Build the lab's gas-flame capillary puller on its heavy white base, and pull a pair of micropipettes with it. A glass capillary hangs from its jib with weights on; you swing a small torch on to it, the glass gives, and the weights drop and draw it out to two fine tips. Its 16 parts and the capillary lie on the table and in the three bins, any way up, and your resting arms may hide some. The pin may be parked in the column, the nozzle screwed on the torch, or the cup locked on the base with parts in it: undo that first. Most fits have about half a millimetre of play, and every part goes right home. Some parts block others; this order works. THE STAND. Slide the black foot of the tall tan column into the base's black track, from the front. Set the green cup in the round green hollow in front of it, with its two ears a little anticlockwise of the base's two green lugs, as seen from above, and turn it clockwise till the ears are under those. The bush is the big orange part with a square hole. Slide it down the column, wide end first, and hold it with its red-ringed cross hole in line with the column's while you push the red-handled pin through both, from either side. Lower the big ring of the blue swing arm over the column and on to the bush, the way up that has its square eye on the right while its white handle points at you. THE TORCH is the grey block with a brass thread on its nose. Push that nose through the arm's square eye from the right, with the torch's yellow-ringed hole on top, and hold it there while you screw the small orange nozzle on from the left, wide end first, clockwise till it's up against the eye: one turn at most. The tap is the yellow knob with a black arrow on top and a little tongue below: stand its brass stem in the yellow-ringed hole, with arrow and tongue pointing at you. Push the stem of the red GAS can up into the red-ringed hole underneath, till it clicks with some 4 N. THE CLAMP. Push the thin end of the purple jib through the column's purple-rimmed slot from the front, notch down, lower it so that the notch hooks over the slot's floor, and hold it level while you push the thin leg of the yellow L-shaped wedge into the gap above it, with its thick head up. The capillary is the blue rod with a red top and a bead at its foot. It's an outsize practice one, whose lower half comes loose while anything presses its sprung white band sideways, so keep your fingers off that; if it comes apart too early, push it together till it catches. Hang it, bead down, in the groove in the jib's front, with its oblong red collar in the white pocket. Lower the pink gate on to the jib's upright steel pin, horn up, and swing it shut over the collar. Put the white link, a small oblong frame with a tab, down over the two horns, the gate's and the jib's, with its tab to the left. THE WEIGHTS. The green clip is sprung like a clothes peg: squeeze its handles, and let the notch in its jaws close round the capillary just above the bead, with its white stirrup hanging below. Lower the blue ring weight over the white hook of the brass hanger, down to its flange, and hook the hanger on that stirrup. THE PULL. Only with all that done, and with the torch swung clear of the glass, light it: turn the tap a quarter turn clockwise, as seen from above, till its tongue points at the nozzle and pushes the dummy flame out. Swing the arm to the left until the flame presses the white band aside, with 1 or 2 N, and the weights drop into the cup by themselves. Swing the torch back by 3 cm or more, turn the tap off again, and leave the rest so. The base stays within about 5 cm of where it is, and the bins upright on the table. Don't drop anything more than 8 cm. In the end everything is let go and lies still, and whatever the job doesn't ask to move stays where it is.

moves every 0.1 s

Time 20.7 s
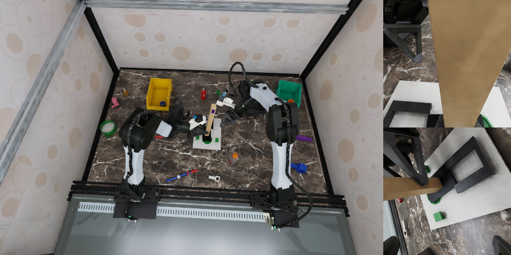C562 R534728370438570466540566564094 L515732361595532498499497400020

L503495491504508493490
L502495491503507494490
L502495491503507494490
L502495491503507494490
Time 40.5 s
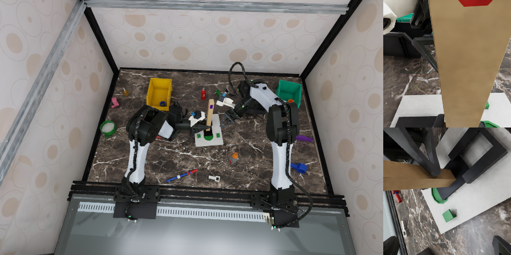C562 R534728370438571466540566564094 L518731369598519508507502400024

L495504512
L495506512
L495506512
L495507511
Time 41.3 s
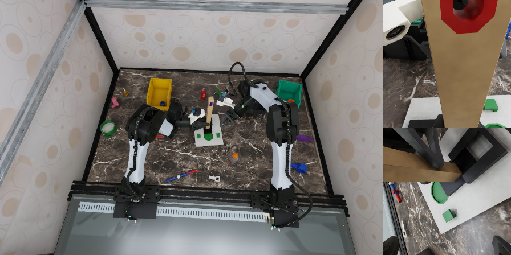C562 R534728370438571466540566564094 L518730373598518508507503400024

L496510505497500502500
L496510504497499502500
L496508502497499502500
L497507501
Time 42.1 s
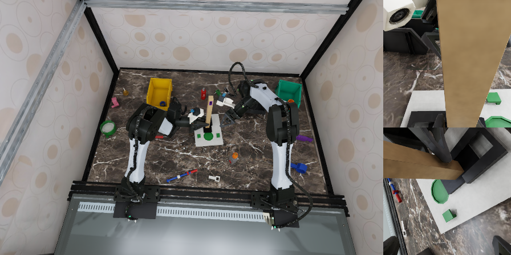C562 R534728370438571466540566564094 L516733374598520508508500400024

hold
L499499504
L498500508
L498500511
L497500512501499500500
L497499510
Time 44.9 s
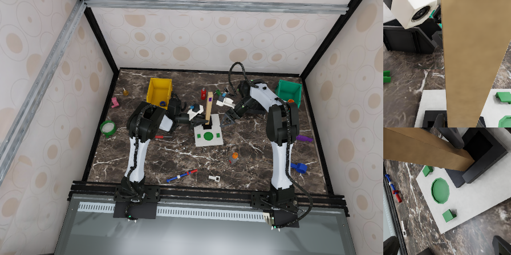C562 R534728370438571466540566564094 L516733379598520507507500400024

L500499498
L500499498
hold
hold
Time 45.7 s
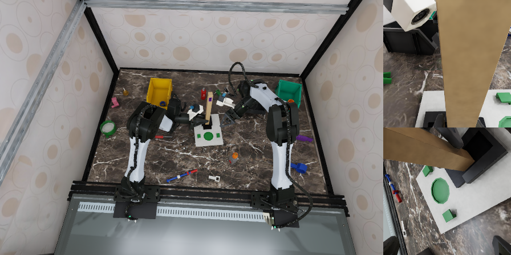C562 R534728370438571466540566564094 L516733378598520508508501400028

L500501499499500500520
L500500499499500500511
hold
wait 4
L485499498499501501500
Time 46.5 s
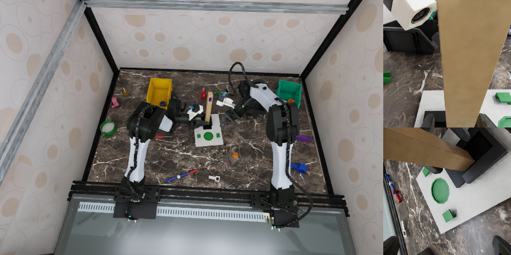C562 R534728370438571466540566564094 L516733378598520507508500400043

L470498496498501502500
L458496493497501502500
L467489495
L477486494500500501500
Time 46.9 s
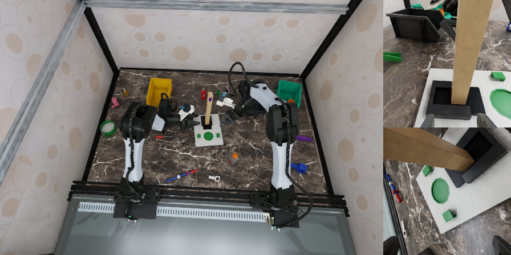C562 R534728370438571466540566564094 L504734379597523511512495401043

L482488493497498502500
L480490492494495504500
L476490496493492505500
L468490498491487507500
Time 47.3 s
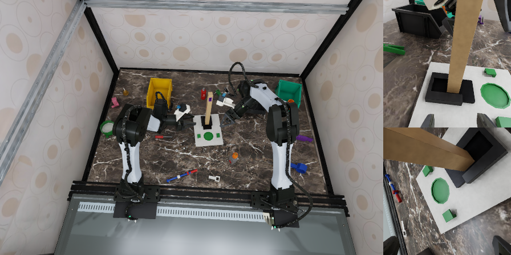C562 R534728370438571466540566564094 L498731376595527514517490402043

L462491497488484509500
L458491495486482511500
L457492495485481511500
L457494494484481512500
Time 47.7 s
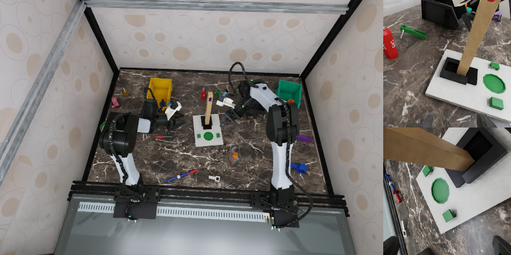C562 R534728370438571466540566564094 L486726376588537528536483408043

L456496492482480512500
L455499492482480511500
L454502491482479510500
L453507490482479509500
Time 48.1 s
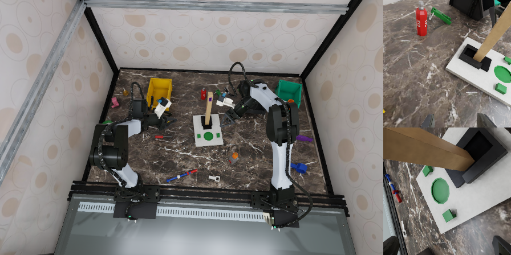C562 R534728370438571466540566564094 L472723376577550540556477421043

L453510489482479508500
L453509489483479508500
L453508489484479508500
L453507489484479508500
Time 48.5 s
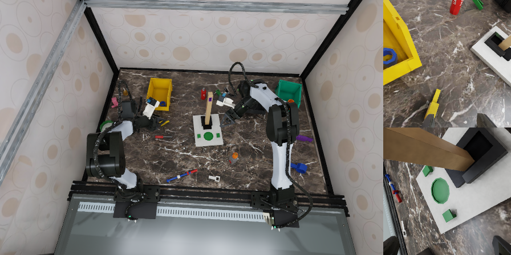C562 R534728370438571466540566564094 L457725375563561548574472439043

L453507490484478508500
L453506491484478508500
L453503493485478508500
L451498495487478508500
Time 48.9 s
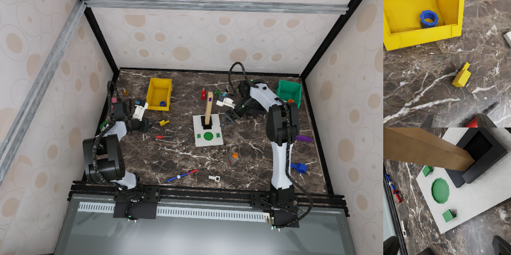C562 R534728370438571466540566564094 L443729373547573550588470462043

L450496497488478508500
L450495496488478508500
L451496496487478509500
L451497495486478508500
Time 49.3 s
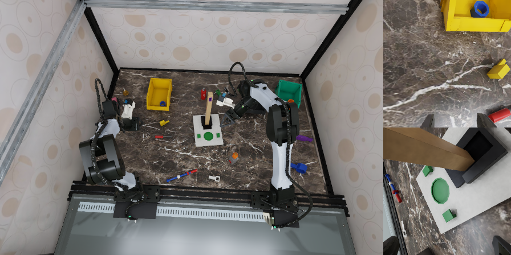C562 R534728370438571466540566564094 L429728373529582550596474486043

L450499494486478508500
L450502492485478508500
L450504490484477508500
L451503490484477508500
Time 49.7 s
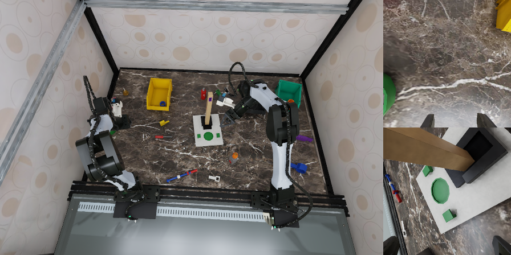C562 R534728370438571466540566564094 L414729373512589544598482510043

L450502490484477508500
L465500491488484505500
L468500491488485505500
L471500490489486504500
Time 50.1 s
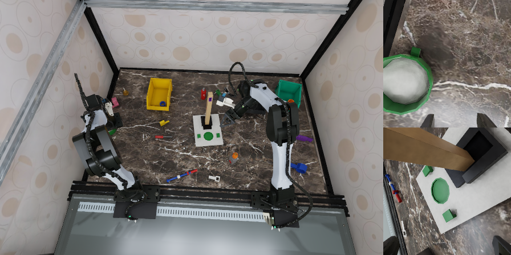C562 R534728370438571466540566564094 L403730372500593536595489528043

L470500492489486505500
L476500492491489504500
L480499494493491503500
L482498495494492502500
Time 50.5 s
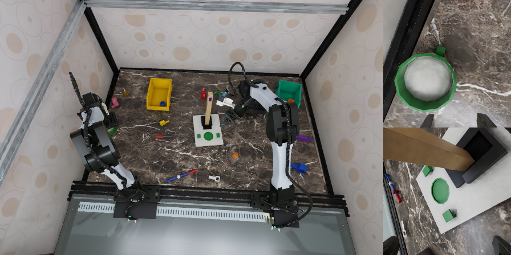C562 R534728370438571466540566564094 L396731371494595530592494538043

L482497497495493502500
L484497498495494502500
L486498498495495502500
L487498497495495502500
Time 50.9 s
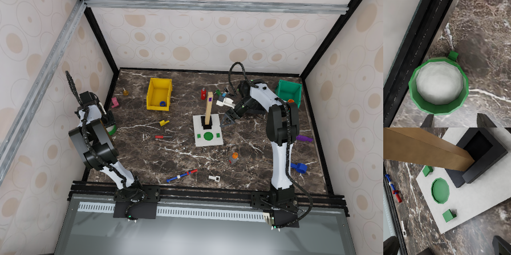C562 R534728370438571466540566564094 L392731372491596527590496543043

L486498497495495502500
L487497497496495502500
L490497497496496501500
L493497496497497501500
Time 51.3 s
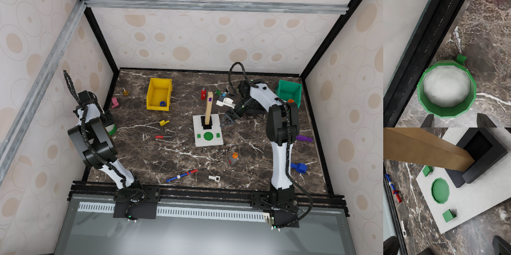C562 R534728370438571466540566564094 L390731372489596526589497546043

L495498496497498501500
L495498496497498501500
L495498496497498501500
L495498496497498501500
L496498497497499501500
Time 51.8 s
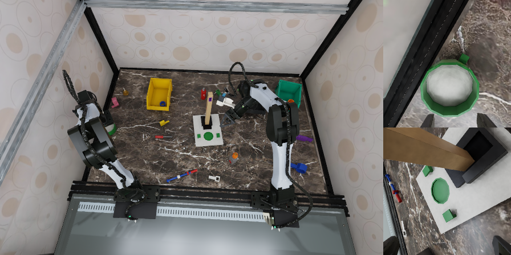C562 R534728370438571466540566564094 L389730372488596524588499547043

L498499498
hold
hold
hold
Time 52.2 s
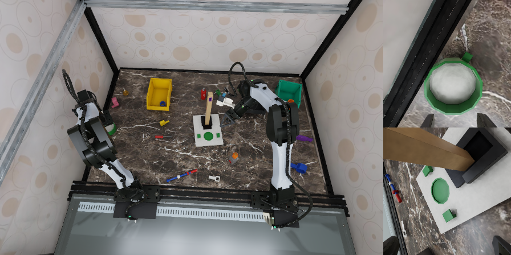C562 R534728370438571466540566564094 L389730371488597522588500547043

hold
hold
hold
L500499501501500500540
L500500501501500500540
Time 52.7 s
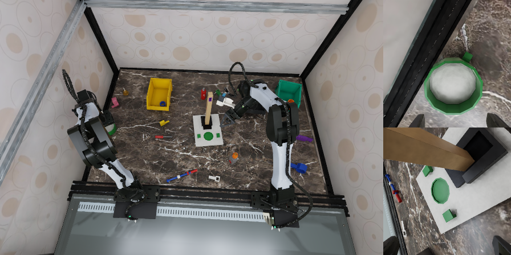C562 R534728370438571466540566564094 L389730371488597522588500547072

L500500501501500500532
L500500501501500500512
L500500501501500500506
hold
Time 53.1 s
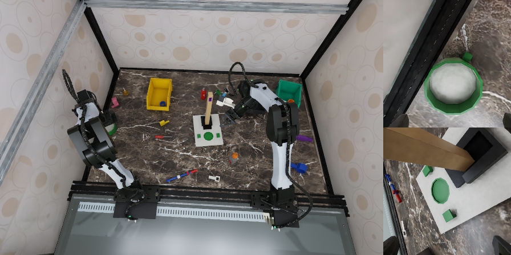C562 R534728370438571466540566564094 L389730371488597522588500547093

hold
hold
L497508505501500500500
L494514508502500501500
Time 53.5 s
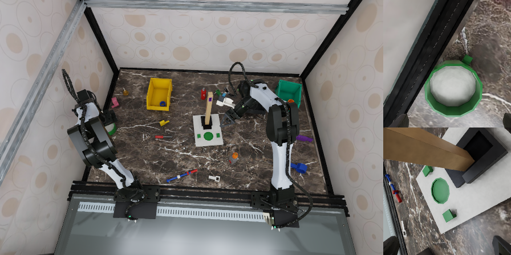C562 R534728370438571466540566564094 L388730372487596524588500547093

L493518510502500501500
L495519507
L498518503
L499518500
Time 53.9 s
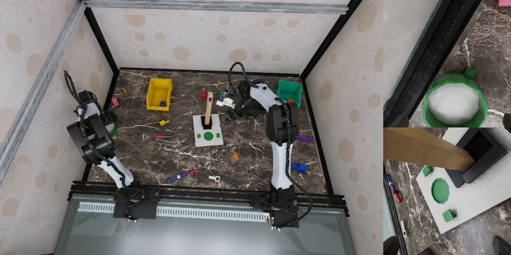C562 R534728370438571466540566564094 L386735375486596526588500547093

L500516498
L501516497498500499500
L502515496498500498500
L502516495497500498500
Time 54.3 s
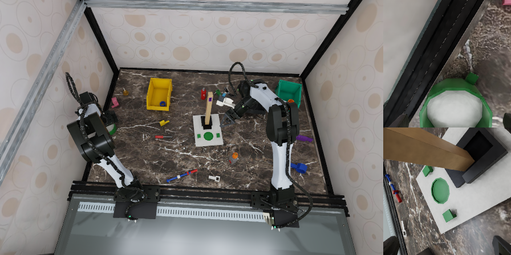C562 R534728370438571466540566564094 L386737376486596526588500547093

L503515494497500498500
L503512494497500498500
L503509494
L503508495
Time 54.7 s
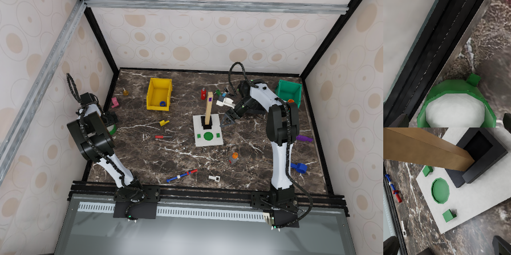C562 R534728370438571466540566564094 L386739376486596525588500547093

L503507495
L503507495
L503507495
L502505496
L501502498
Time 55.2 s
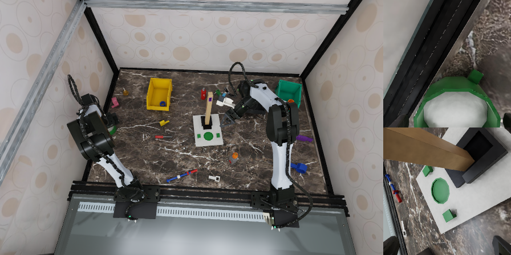C562 R534728370438571466540566564094 L387741374487596523588500547093

hold
L500500500500500500460
L500500500500501500460
L500500500500500500460
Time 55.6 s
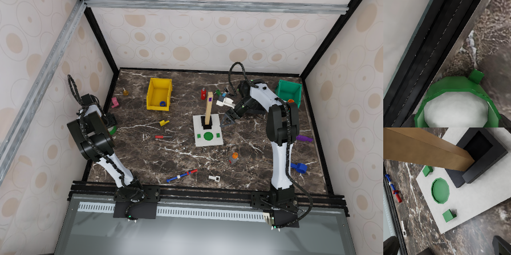C562 R534728370438571466540566564094 L387741374487597523588500547074

L500500500500500500460
L500500500500500500460
L500500500500501500460
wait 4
R501500500499503502500 L502485497499500499490
R502499500499506504500 L504471494497500498490
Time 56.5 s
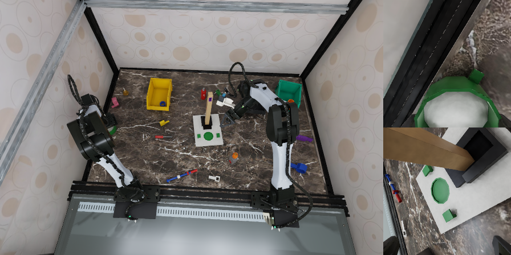C562 R534729369438570466540566563094 L387741374488597522588500547074

R503499500499508505500 L506457491496500498490
R502494503500510507500 L516451492499502500490
R502491507501512508500 L527449493503504503490
R502491508501512508500 L532457492503505503490
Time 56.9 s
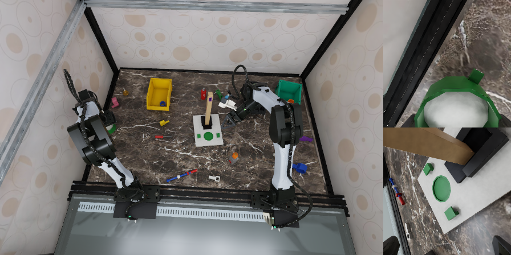C562 R536729367433568469543569558094 L391730372489597521589500545074

R503493504500513508500 L539469489502506503490
R505494501499514509500 L540480483499505502490
R508494498498515510500 L542484479498504502490
R505492503499512508500 L528485486499502502490
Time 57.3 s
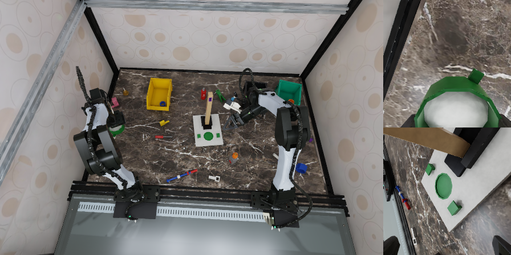C562 R539729365426563475546573550094 L405725368491597522593500537074

R505492504500512508500 L527483486500501503490
R504493503499513509500 L529483485500502503490
R507494497498514510500 L536483480500503504490
R506493502499511508500 L528484485500502503490
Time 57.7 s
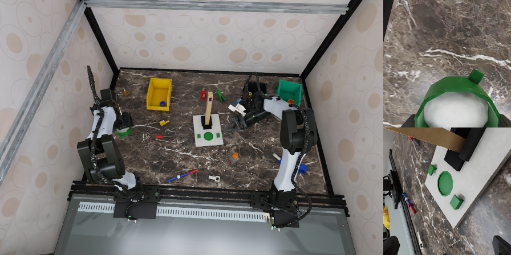C562 R541728362421558482547577542094 L415722364491597522595501532074

R506492504500512508500 L526485485500501503490
R505492503500513509500 L528486484500501503490
R508494498498515510500 L535484480499503504490
R510493499498515510500 L540482479500504504490
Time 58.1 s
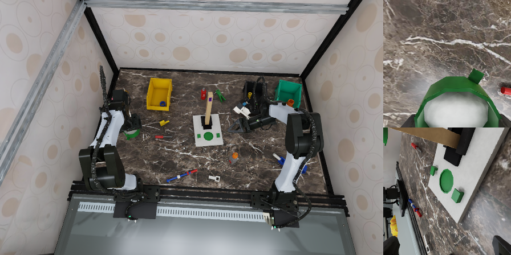C562 R544728359416553490548581533094 L426719360492597522597502526074

R510492501498515510500 L537481479500503504490
R509492501499515510500 L535483478500501504490
R509492500499515511500 L534484478500501504490
R510492499499515511500 L534484479500501504490
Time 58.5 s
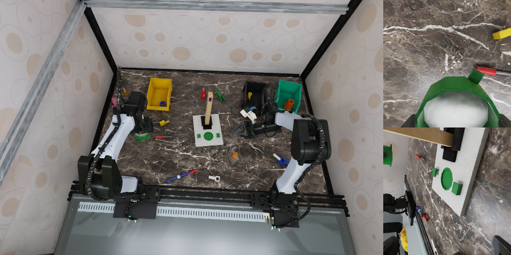C562 R547727356412548501547586522094 L441715354492597522598504517074

R511492500499515510500 L533483480500501504490
R510494498499513509500 L532480482501501504490
R508495497499511508500 L533477485503501503490
R508496496499510507500 L534474488504502503490
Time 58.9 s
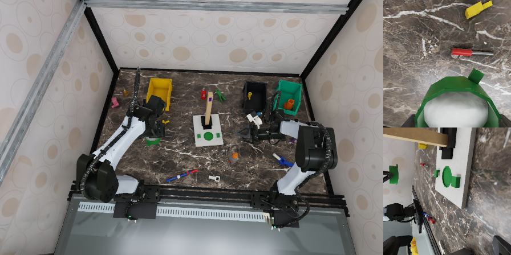C562 R550727352410543510544589512094 L454713348492598521599506509074

R505496499500507506500 L534476487504502503490
R503495503502504505500 L533477487503502504490
R501494507503502504500 L533480487502502504490
R501495506503502503500 L519484491502500504490
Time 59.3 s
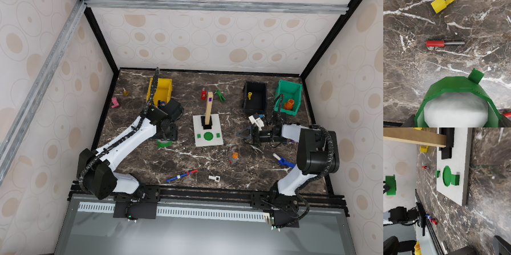C562 R551727351410541513543590509094 L468708343493597522600507500074

R501496505503501503500 L519483491502500504490
R501496505503501503500 L522482490503501504490
R501497504502501502500 L531480489503504504490
R500498502 L522483492503502503490
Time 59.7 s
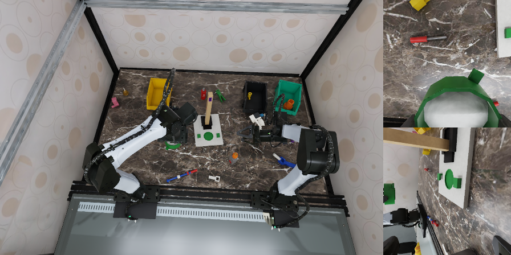C562 R552726352409539515541591510094 L478705340493597522599508494074

L520483492503502503490
L522482490502503504490
L531480488503505504490
L535480486503506504490
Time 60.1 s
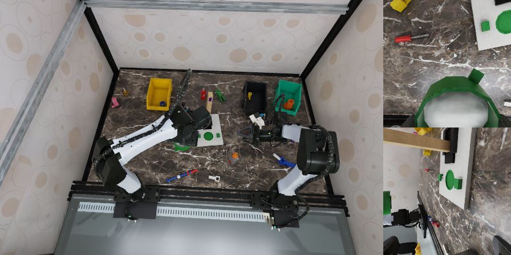C562 R552726352409539515541591510094 L489702336494597522599509487074

L533481487503506504490
L532481488503506503490
L520484492503503503490
L521488498503505502490
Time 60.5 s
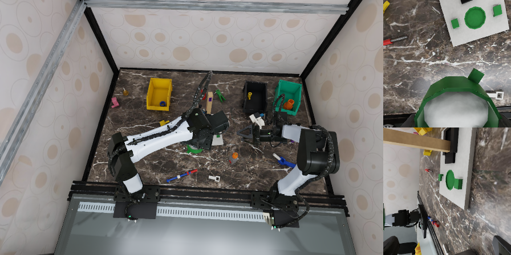C562 R552726352409539515541591510094 L501699332496597523597509479074

L525492502503506500490
L535494504503509499490
L530494503503509498490
L524502511502509497490
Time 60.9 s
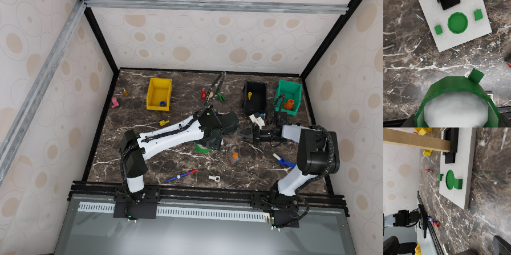C562 R552726352409539515541591510094 L510701333498597523596509473074

L519510520501508496490
L520517526500509494490
L517516524500507495490
L513520523500507496490
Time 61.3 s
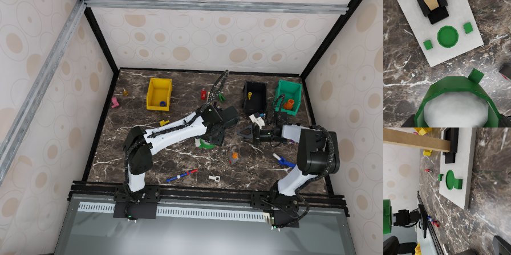C562 R552726352409539515541591510094 L515706340503597522594504467074

L512522523500508497490
L508517517500506498490
L506516517500505498490
L505514515500506498490
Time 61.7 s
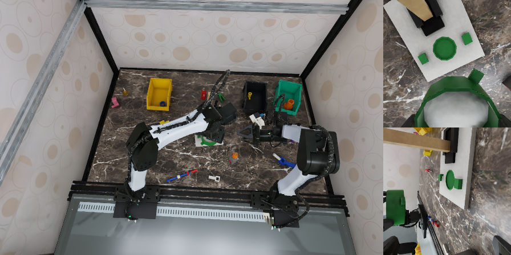C562 R552726352409539515541591510094 L517713346506598521593502463074

L505514516500506497490
L504515517500505498490
L505514516501505498490
L506513515501506497490
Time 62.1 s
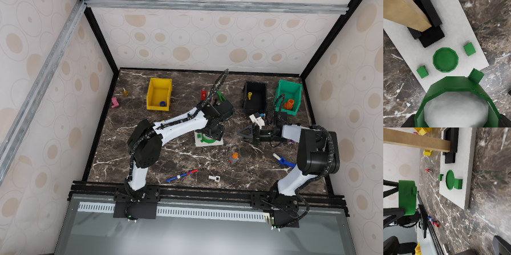C562 R552726352409539515541591510094 L517718351508598520592500460074

L505512514501505497490
L504511514501505497490
L504510513501505498490
L505510513501505497490
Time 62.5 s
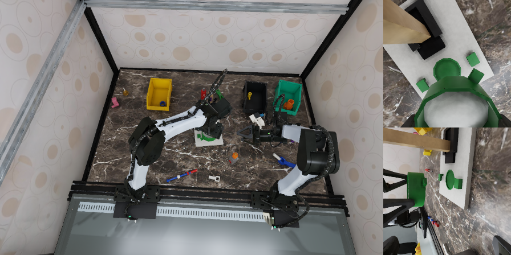C562 R552726352409539515541591510094 L518723356511598519590498457074

L504509512502505497490
L503510512502504498490
L504509511502504498490
L505510511502503498490
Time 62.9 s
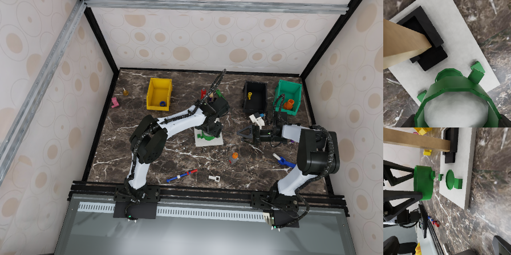C562 R552726352409539515541591510094 L518726359513597519589497454074

L504512508501502498490
L503513507501502498490
L503513505
L503512504
